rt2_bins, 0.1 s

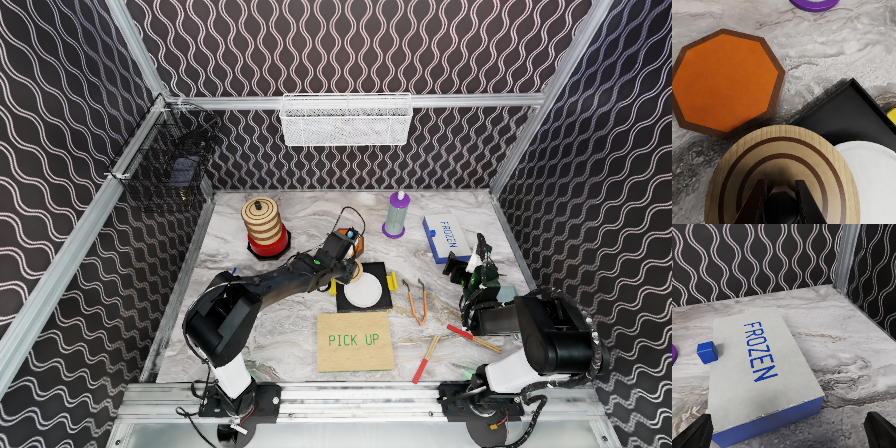R 366 -342 90, 94 -20 -27, -22 -97 -6, 92. L 352 29 83, 54 -34 -77, -52 -85 0, 18. Camera -124 53 879, 62 1 -78, 0 -100 -1

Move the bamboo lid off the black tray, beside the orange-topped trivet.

0 128 128 128 128 128 128 0 137 135 128 128 129 137 241
